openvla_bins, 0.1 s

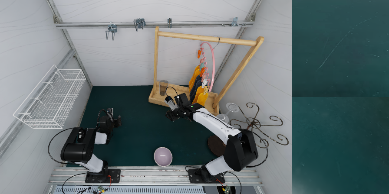R 163 117 848, -34 22 91, 81 -42 41, 51. L -244 155 946, 2 -37 93, 100 -2 -3, 91. Camera 866, -1 -66 -75

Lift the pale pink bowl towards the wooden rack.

128 133 123 127 126 126 141 128 128 128 128 128 128 255
